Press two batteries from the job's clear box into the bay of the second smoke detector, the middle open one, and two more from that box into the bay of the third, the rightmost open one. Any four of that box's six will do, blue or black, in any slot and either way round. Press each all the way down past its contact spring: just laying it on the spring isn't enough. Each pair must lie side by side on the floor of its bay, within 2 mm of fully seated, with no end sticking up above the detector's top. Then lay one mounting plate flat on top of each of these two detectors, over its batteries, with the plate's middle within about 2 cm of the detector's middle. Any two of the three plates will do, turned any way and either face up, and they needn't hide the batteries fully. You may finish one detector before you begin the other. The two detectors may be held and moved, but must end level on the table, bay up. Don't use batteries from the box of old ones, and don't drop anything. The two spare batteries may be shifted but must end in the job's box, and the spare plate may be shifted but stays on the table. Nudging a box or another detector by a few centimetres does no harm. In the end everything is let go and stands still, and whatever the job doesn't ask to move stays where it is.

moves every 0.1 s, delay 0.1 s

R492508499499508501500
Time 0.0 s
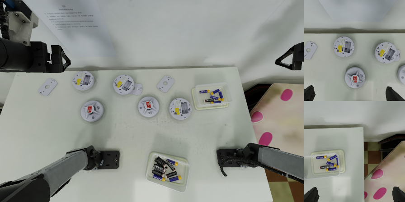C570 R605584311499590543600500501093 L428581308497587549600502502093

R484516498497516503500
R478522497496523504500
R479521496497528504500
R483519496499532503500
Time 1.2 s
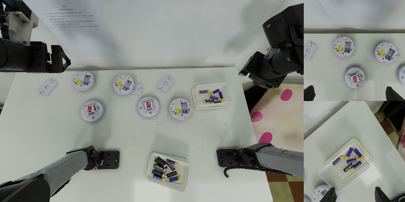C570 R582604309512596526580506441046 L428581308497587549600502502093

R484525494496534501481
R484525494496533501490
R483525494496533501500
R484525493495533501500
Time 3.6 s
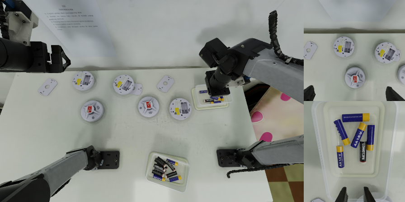C570 R563632309512599505510503401022 L428581308497587549600502502093

R504502492496500497500
R503501494497500498500
R502501496
R502500498
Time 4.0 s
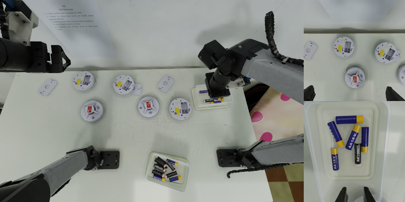C570 R563633307514599501510499401022 L428581308497587549600502502093

hold
hold
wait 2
R504514500
R507526499
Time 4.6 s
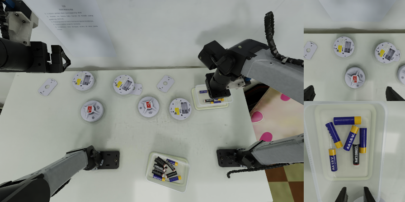C570 R564634306515599500510498401022 L428581308497587549600502502093

R506528500
R502524507504500502500
R499520512506499503500
R500520512505499502500
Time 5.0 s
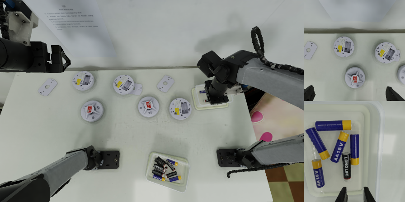C570 R566642302517599496510495401022 L428581308497587549600502502093

R499514511504499502500
R499512512504499502500
R500510511504499502500
R501511509503499501500
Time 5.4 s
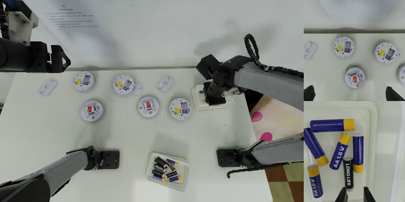C570 R566647303515599498509497401022 L428581308497587549600502502093

R501510508
R500509508
R501509507
R501509507
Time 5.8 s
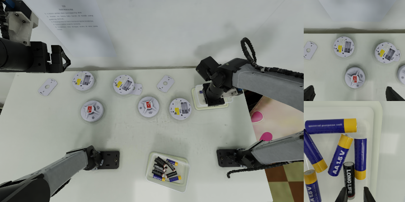C570 R567650304515599499509497400022 L428581308497587549600502502093

R501507506
R501505506
R501502506
R501501506
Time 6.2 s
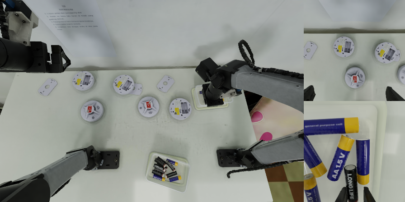C570 R567652304515599499509498400022 L428581308497587549600502502093

R501501505
R501501505
R501501505
R501501503
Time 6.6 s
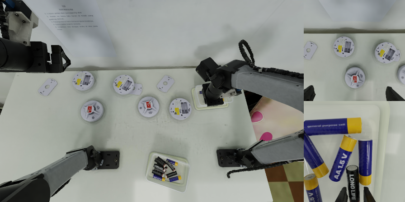C570 R567652305514599500510498400022 L428581308497587549600502502093

R501500502
hold
hold
hold
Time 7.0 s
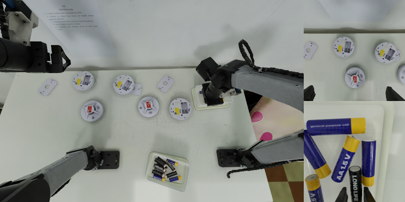C570 R567652305514599500510499401022 L428581308497587549600502502093

R501499501500500500486 L505507503499502500500
R501499500500500500486 L510514505497505500500
R500499500500500500493 L514521507496506501500
R499498500 L515522509496507501500
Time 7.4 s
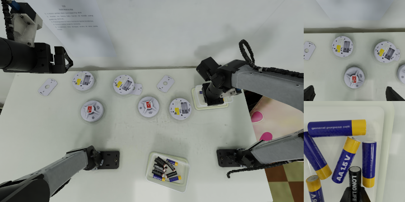C570 R567652305514599500510499401014 L430584309499588547600502499093

R499483500 L512520509497506501500
R499468500 L509517509498504501500
R499454500501500500505 L508515508498504501500
R499459500 L506510506499503501500
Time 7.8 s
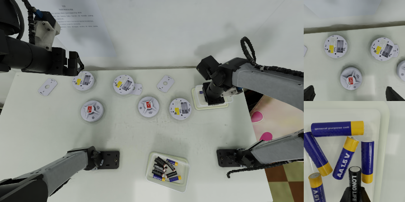C570 R567649306515599500510498401014 L434590311502590543600502493093

R499457496501497500500 L507511506498503501500
R498457493500495499500 L508513505498504501500
R496453494500493499500 L509515505497505501500
R491459493502486499500 L511519506496505501500
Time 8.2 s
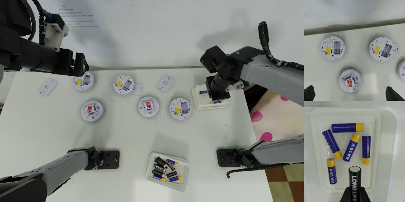C570 R566638307515599501512499401014 L437593313503591542599502489093

R487468490502480498500 L512521508496506502500
R485479488502475497500 L514523509496507502484
R483484490503473497500 L514523509496507502484
R483486494505473498500 L514523509496507501476
